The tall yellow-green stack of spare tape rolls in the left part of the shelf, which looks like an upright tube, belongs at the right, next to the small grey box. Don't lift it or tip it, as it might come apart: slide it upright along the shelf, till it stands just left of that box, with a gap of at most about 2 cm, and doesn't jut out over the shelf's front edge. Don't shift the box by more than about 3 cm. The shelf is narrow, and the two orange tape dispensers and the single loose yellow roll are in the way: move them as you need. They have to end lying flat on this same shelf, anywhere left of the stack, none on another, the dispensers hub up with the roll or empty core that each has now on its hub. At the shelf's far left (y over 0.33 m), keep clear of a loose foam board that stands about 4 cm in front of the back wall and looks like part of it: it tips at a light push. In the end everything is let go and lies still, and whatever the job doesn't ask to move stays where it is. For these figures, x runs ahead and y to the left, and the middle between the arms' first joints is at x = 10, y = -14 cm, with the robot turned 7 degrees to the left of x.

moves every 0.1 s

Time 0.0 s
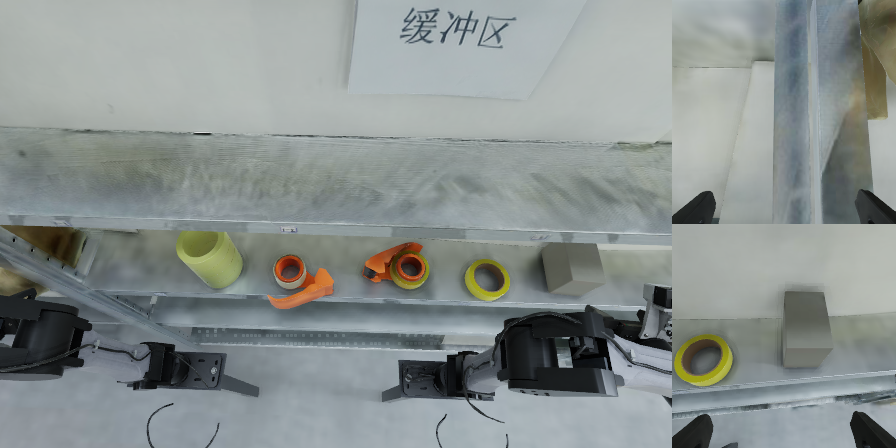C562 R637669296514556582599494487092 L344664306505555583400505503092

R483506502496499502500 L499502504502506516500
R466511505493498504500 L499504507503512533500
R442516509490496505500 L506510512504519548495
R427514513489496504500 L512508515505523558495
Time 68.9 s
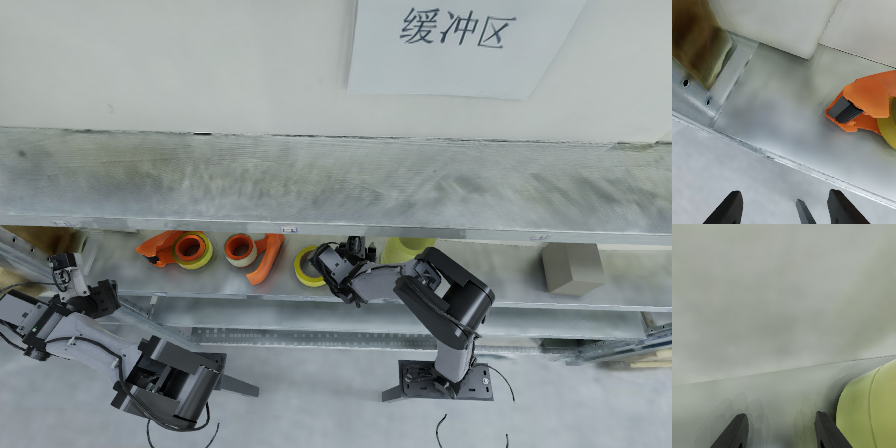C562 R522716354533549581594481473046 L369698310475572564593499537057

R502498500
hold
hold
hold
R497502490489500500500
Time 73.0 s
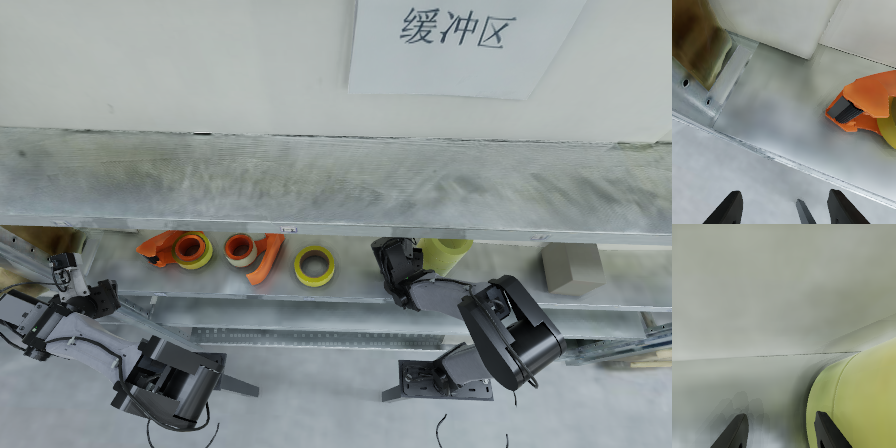C562 R551717350527562573596479482046 L369698310475572564593499537057

R543488508507495501500
R543488508507495501500
R543487509508494500500
R543486509508494500500
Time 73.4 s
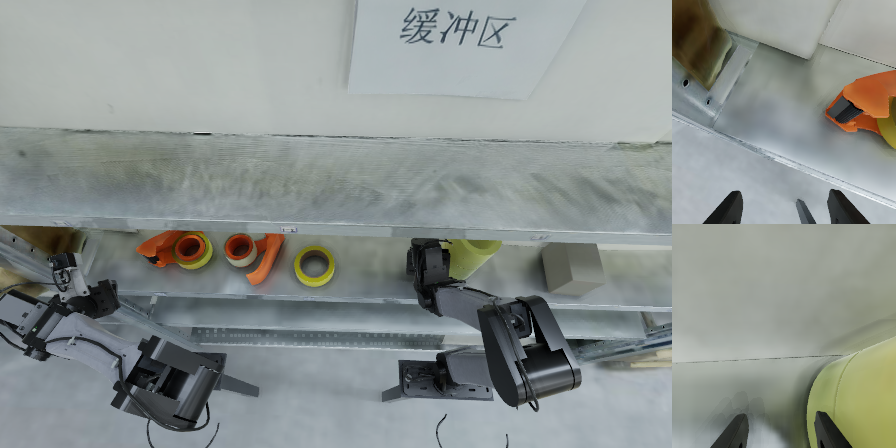C562 R568718349527563573596479483045 L369698310475572564593499537057

R543487509508494500500
R543488509508494499500
R544486512509494499500
R545484516509494499500
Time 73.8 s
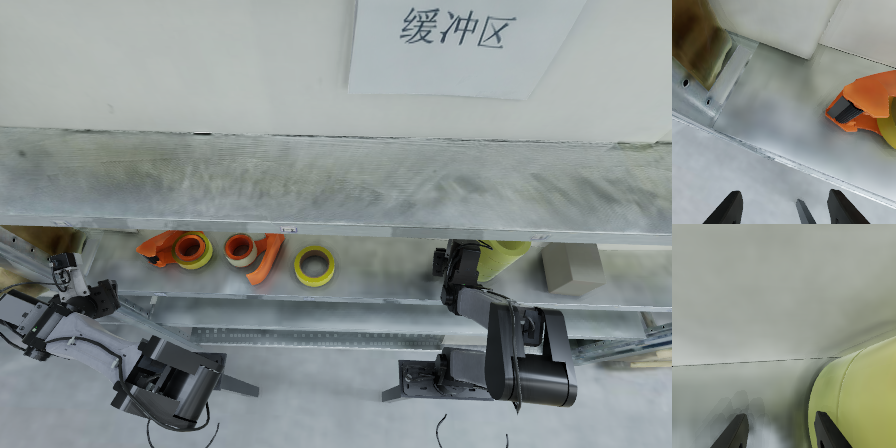C562 R584718349527564572596479483045 L369698310475572564593499537057

R546484516509495498500
R547482517510495498500
R547477518511497497500
R548475518512498496500
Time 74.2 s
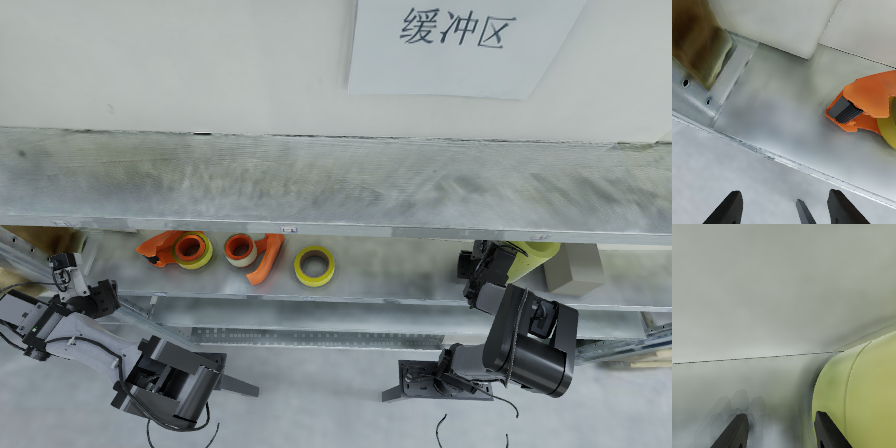C562 R600720347527566570596480481045 L369698310475572564593499537057

R541477517511498496500
R536479515510499496500
R528480514510499496500
R524480512510499496500
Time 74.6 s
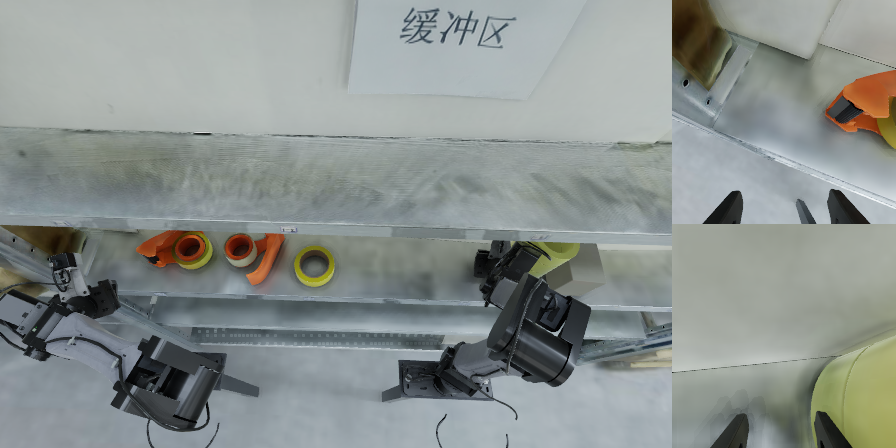C562 R610720348528566570596480480045 L369698310475572564593499537057

R516482509509501497500
R511483506508502497500
R509483507508502497500
R508483507508502497500
R508483507508502497500
R508483507508502497500
R509483507508502497500
R508483507508502497500
R508483507507502497500
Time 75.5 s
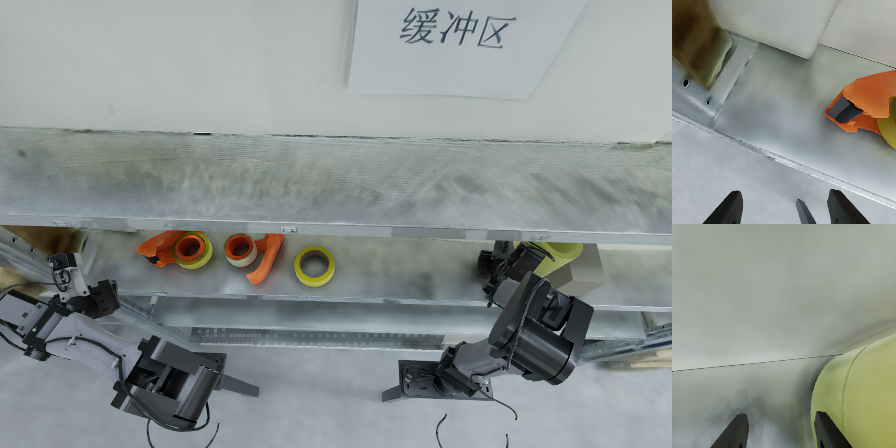C562 R611720347528566570596480480045 L369698310475572564593499537057

R508484507507502497500
R507484507507502497500
R506487506506501497500
R504491504504501498500
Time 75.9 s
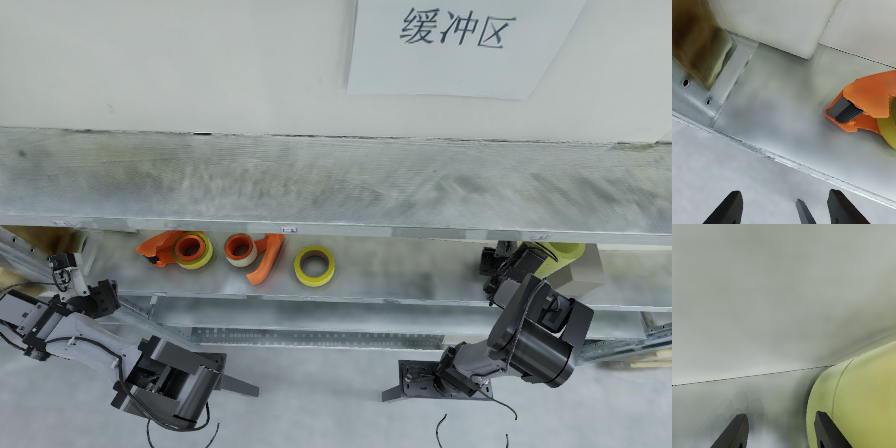C562 R613716349531561573595480477045 L369698310475572564593499537057

R502497501
hold
hold
R499502499
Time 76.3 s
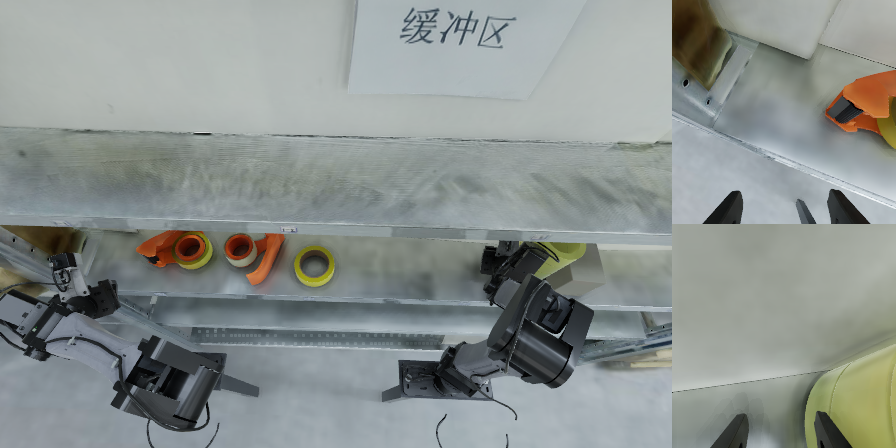C562 R613715350531560574595479477045 L369698310475572564593499537057

R499502499
R499502499
R499502499
R499502499
R499502499
R499502499
R499502499
R487505487496501502500
R475509476492503504500
R464508464491498506500
R458510457489493509500
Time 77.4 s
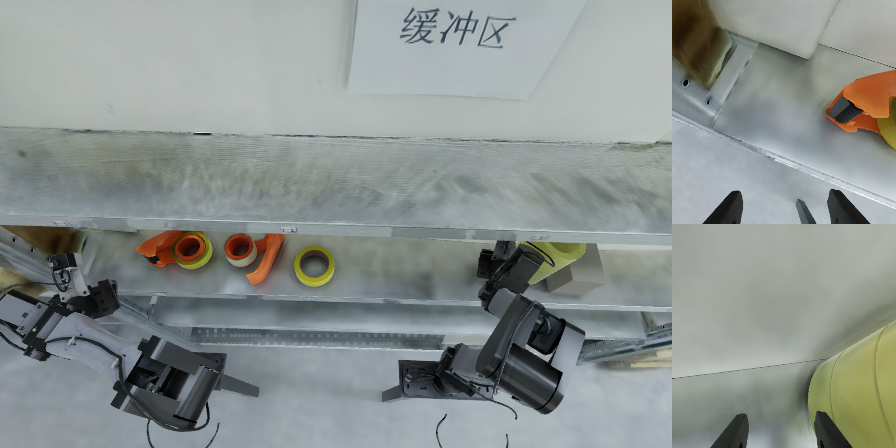C562 R609711345533558574594478475045 L369698310475572564593499537057

R464511452488491511500
R468510452489488512500
R480504454491486513500
R485498456493484514500
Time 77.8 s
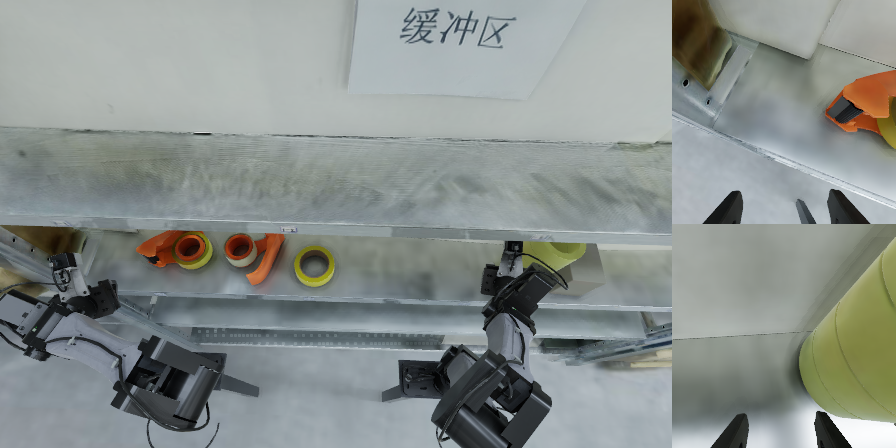C562 R608706331531560574595480477045 L369698310475572564593499537057

R500496455494485519506
R512488457497486522505
R530484459499489522506
R536485462500490522500
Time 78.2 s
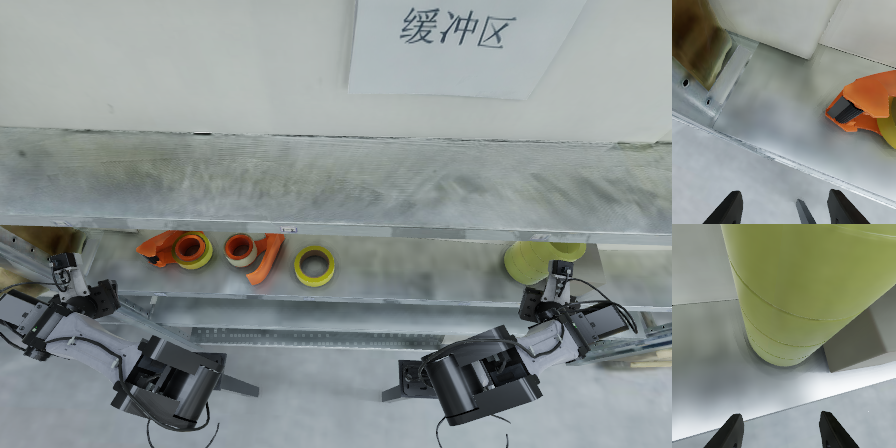C562 R625700314527566570596490473052 L369698310475572564593499537057

R535487471501491520505
R533486478502492516500
R522489489503493513500
R514493494503494512500
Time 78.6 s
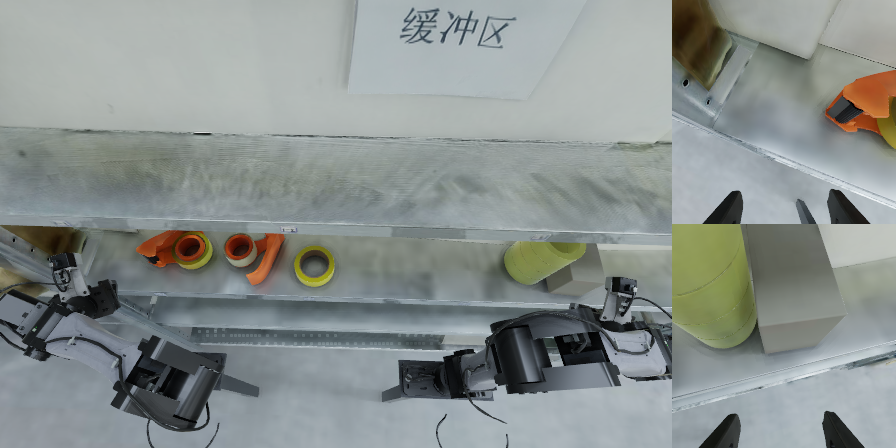C562 R644695303524569568596493473056 L369698310475572564593499537057

R499498501503495510500
R492500505503496508500
R485503507503496509500
R484503507503496509500
R484503507503496509500
R484503507503496509500
R484503507503496509500
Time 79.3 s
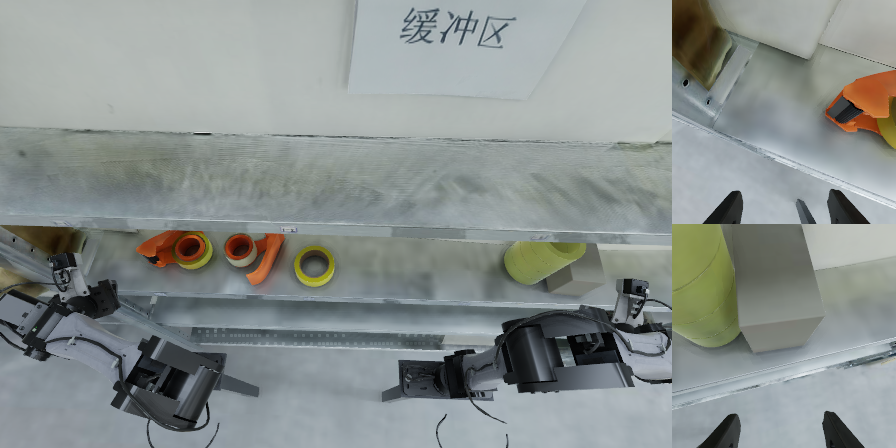C562 R647694302524569568596493473056 L369698310475572564593499537057

R484503506503496509500
R485503506503497509500
R488503505503498508500
R491502504502498506500
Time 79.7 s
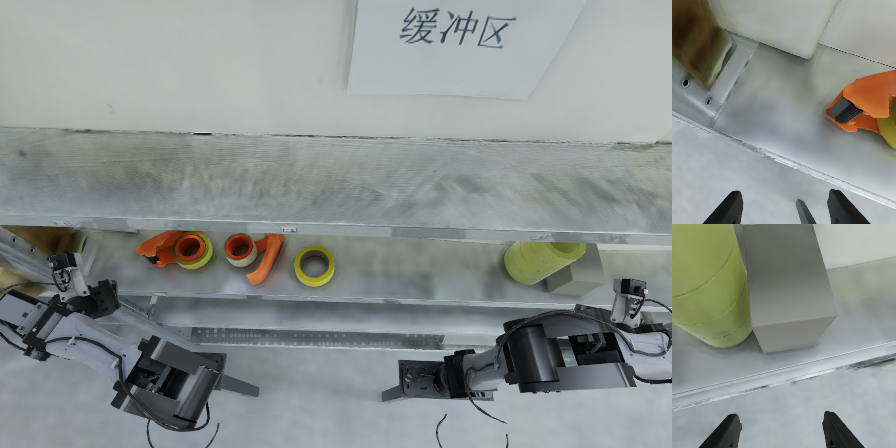C562 R645695303520569569597498475056 L369698310475572564593499537057

R494501503501499504500
R496500502
R498500501
hold
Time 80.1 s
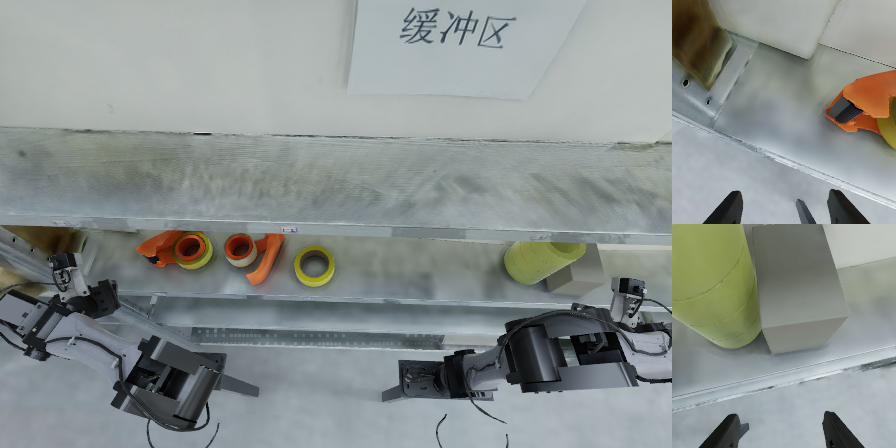C562 R643695304517569570597501476056 L369698310475572564593499537057

hold
hold
hold
hold
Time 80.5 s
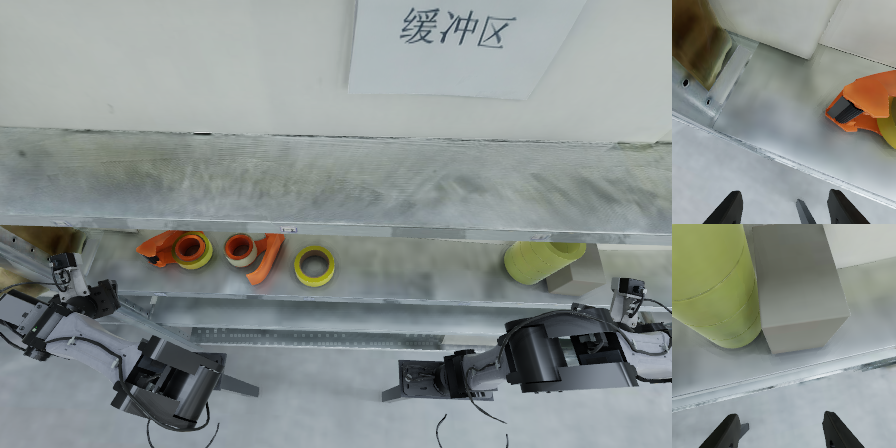C562 R643695304517569570597501476056 L369698310475572564593499537057

hold
hold
hold
hold
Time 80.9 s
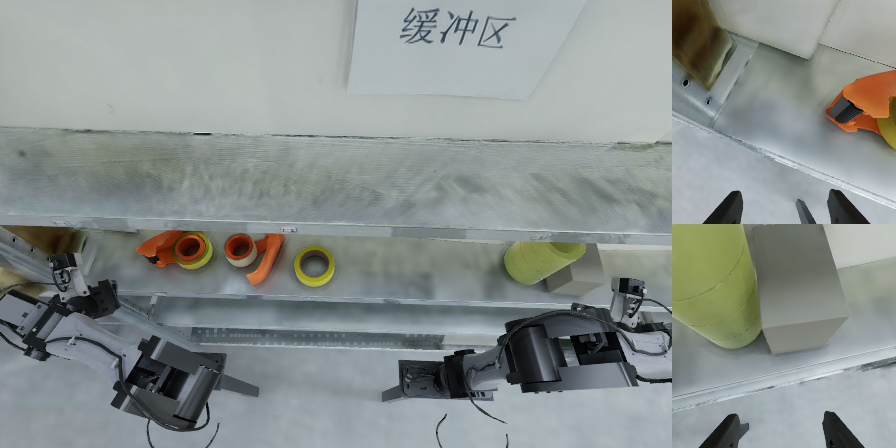C562 R643695304517569570597501476056 L369698310475572564593499537057

hold
hold
hold
hold
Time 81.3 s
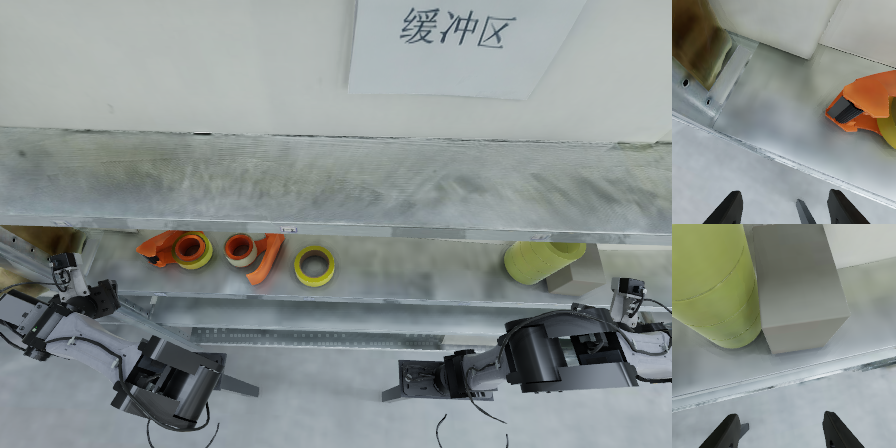C562 R643695304517569570597501476056 L369698310475572564593499537057

done
